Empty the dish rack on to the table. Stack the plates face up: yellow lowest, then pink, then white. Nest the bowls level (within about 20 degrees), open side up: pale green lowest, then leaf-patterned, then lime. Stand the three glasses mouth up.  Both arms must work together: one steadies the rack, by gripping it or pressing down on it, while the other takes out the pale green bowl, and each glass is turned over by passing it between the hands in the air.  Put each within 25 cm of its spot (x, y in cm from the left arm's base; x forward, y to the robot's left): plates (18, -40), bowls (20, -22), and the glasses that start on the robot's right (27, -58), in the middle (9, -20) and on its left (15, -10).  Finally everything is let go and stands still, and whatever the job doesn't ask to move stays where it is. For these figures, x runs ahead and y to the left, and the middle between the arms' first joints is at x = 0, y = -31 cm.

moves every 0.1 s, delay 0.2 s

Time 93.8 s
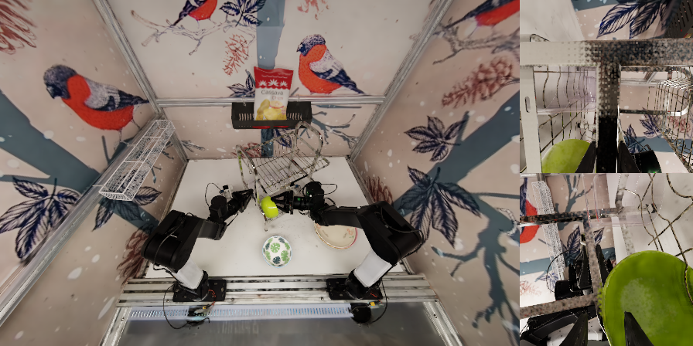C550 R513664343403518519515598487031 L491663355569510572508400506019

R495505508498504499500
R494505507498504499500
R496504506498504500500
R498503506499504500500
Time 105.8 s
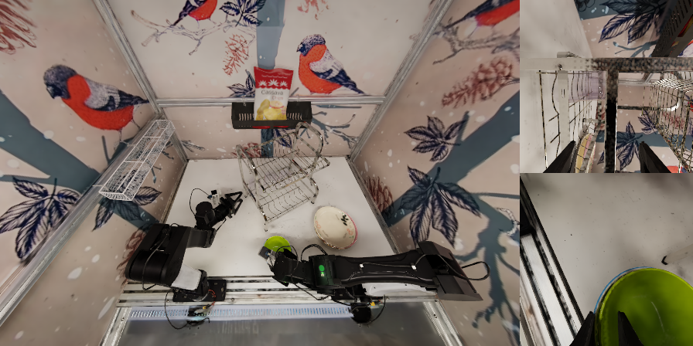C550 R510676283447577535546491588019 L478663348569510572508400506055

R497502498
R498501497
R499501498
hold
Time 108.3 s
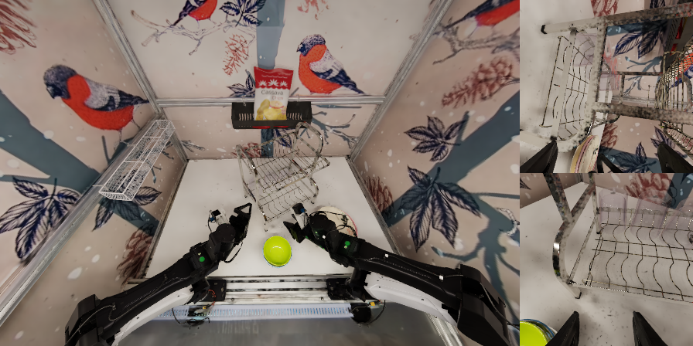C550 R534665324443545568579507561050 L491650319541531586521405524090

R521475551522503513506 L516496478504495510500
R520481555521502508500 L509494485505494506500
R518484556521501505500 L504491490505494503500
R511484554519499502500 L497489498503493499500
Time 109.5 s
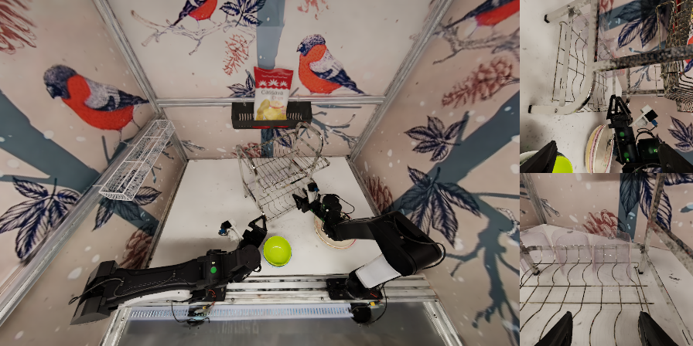C550 R548670359449522583586505552059 L500649309536532588533408521090

R496483507507499500500
R497485506506499500500
R498490503504499500500
R499496501
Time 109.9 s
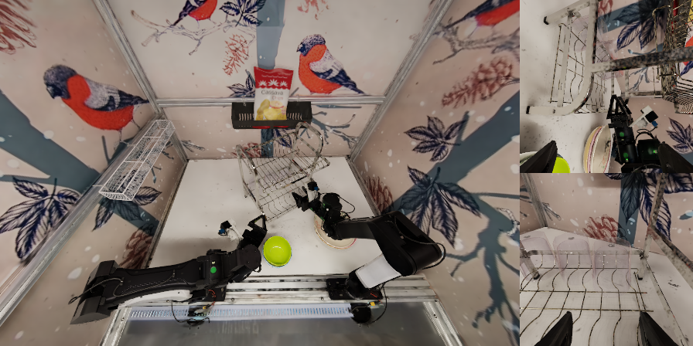C550 R548666361448518583585502552059 L499649309535532588533408521090

hold
hold
hold
R499500505
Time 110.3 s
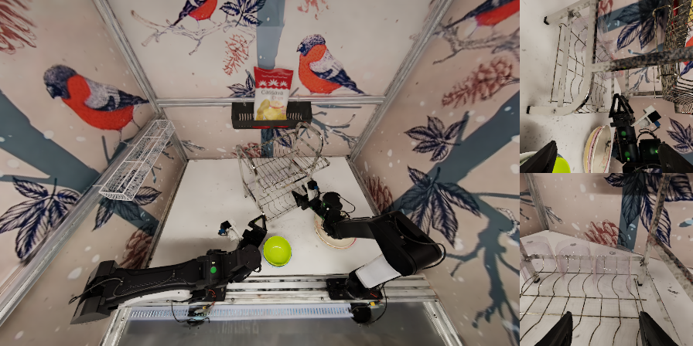C550 R547665361447517583585501553059 L499649309535532588533408521090

R497501509
R492505522500500501512
R488510531500500501512
R485512536500500501513
R485510535500500501507
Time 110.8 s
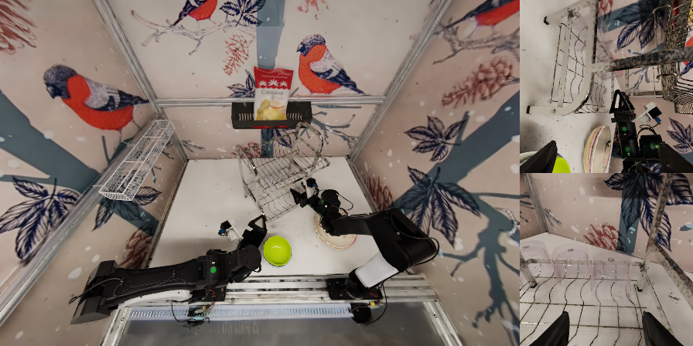C550 R545666367447516583585501553070 L499649309535532588533408521090

R489505522
R488505519500499501500
R488507516
R489509514498498500500
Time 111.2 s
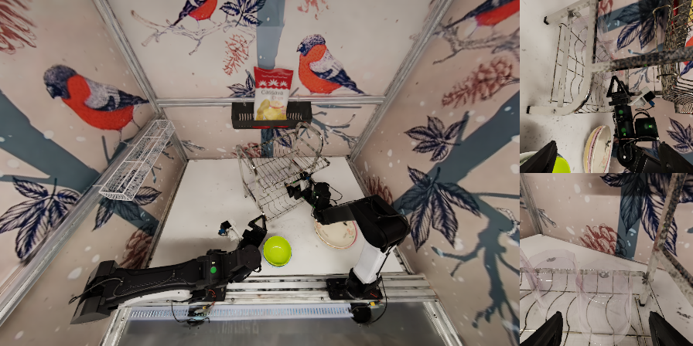C550 R541668377447514584585501553077 L499649309535532588533408521090

R490510512498498500500
R490511509497497500500
R489512509497497500500
R491513507496498499500
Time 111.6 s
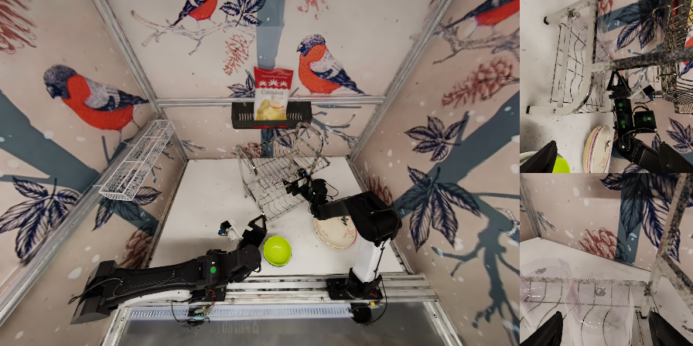C550 R539667383446512583584500554077 L499649309535532588533408521090

R493514505496498499500
R493514505495499499500
R493515505495499499500
R493515505495499499500
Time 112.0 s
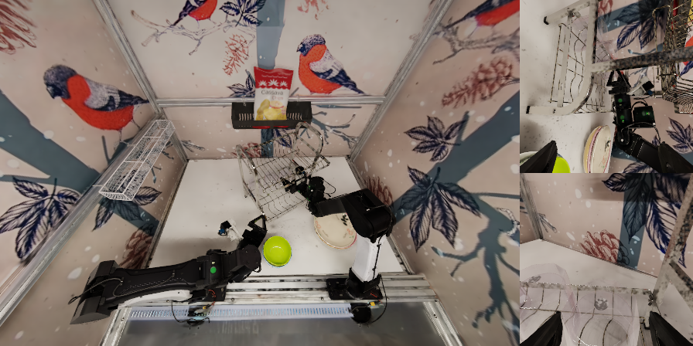C550 R537668386445511582583500556077 L499649309535532588533408521090

R494515504495499499500
R496515502495499499500
R497515499495499499500
R497515498495500499500
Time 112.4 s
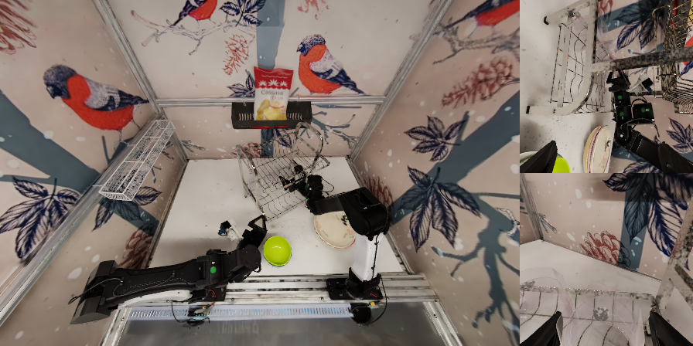C550 R536668388444511582582500557077 L499649309535532588533408521090

R497514498495500499500
R497514498495500499500
R498512498496500499500
R498508498497500499500
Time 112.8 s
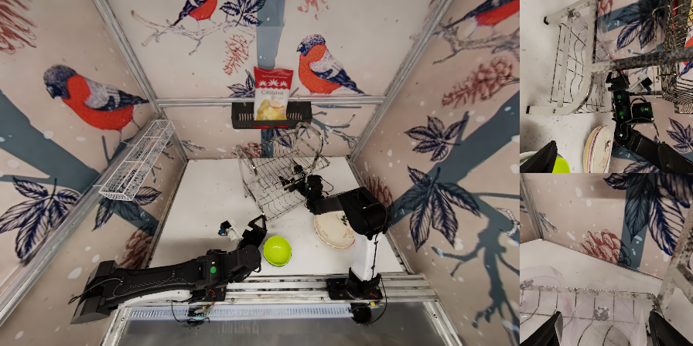C550 R536670388444513582582501557077 L499649309535532588533408521090

R498504499
R498502499
hold
hold
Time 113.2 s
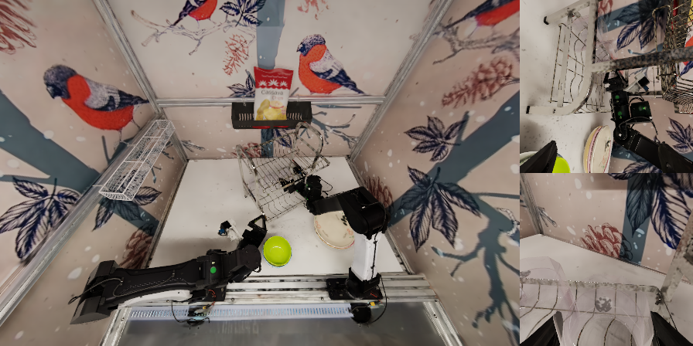C550 R535672387443515581582502557077 L499649309535532588533408521090

hold
hold
R501499500500500500460
R501499500500500500460
R501499500500500500460
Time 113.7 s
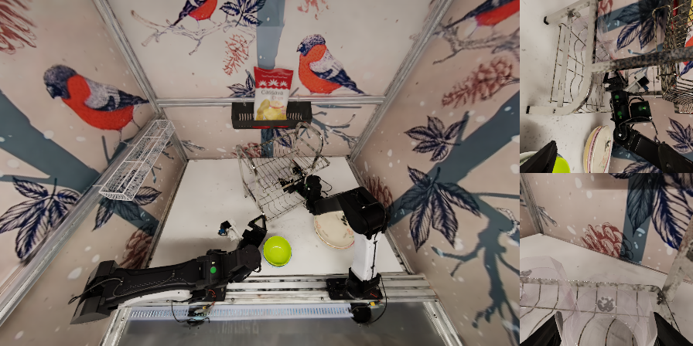C550 R535672387444515581582501557072 L499649309535532588533408521090

R501499500500500500460
R500499500500500500460
R501496499501500501490
R501492499
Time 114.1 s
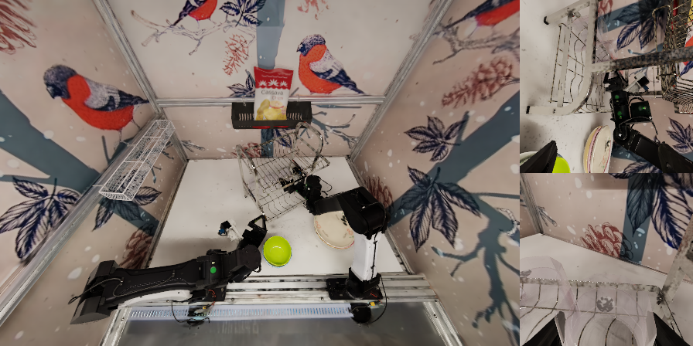C550 R535672387444515581582502557072 L499649309535532588533408521090

R501486498503500502490
R501480497505500503490
R501477497506500504490
R502474496507500505490
R502474496506500504490
R501474496506500504490
R501475497506500504490
R501475497506500504490
R501475497506500504490
R501475497506500504490
R501475497506500504490
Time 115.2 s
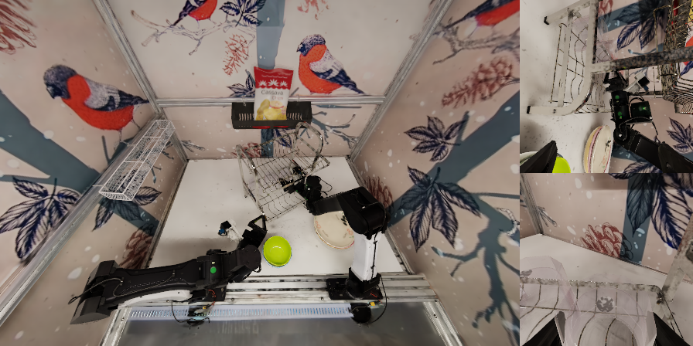C550 R535672387444515581582502557072 L499649309535532588533408521090

R500476499507500504490
R500477501507500503490
R500482501506500502490
R500488501504500501490
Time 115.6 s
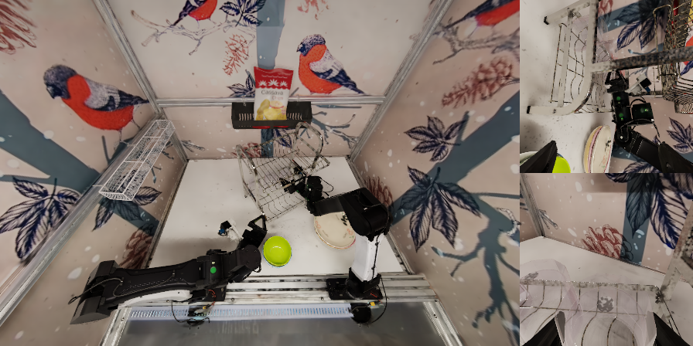C550 R536668386444512582582503557072 L499649309535532588533408521090

R499493501
R500497501
hold
hold
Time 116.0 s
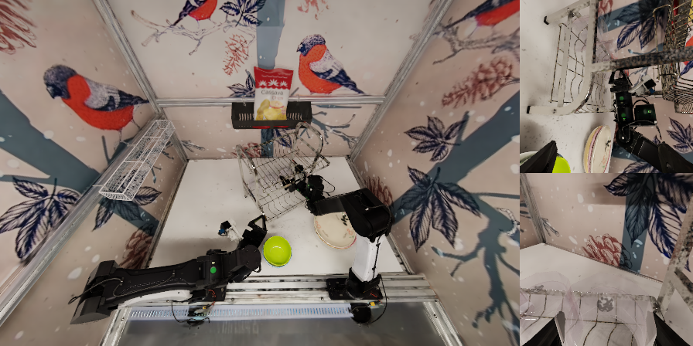C550 R536666386443509582582502557072 L499649309535532588533408521090

hold
R501497497
R502494493501500500490
R504493486
R506495480
R507500474500500500490
R507504472
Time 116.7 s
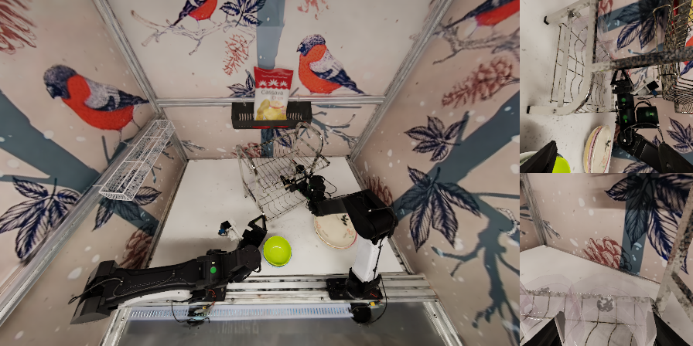C550 R537663383443508582582502557072 L499649309535532588533408521090

R508502470
R510498470501500500490
R513488470
R514482471
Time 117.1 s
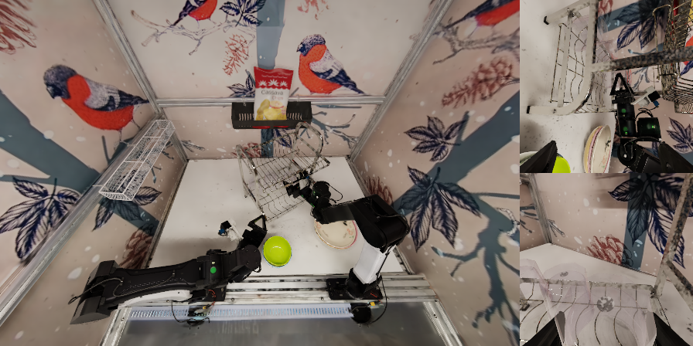C550 R540662372443508582582502557072 L499649309535532588533408521090

R515478472
R516481473498501499490
R519493467494500498490
R522505461490500496490
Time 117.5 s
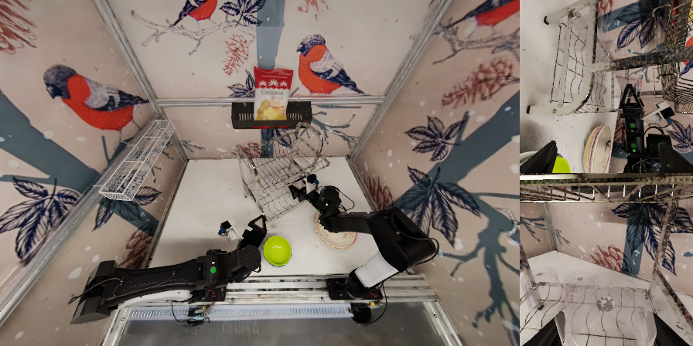C550 R544648362443499582582499557072 L499649309535532588533408521090

R528515453488500495490
R531516448489500495490
R522522454483499502490
R510530464476498509490
